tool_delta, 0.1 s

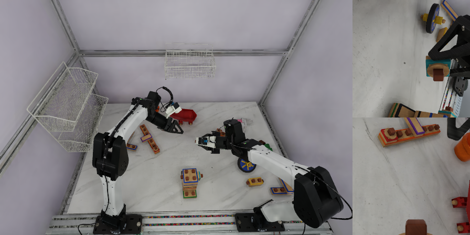R 121 708 447, -75 54 38, 6 -52 85, 30. L 13 670 483, 80 59 -13, 41 -69 -60, 56. Camera 878, 0 76 65, 100 0 0

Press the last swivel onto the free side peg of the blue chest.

R493502505497500500470 L498517522487497493499
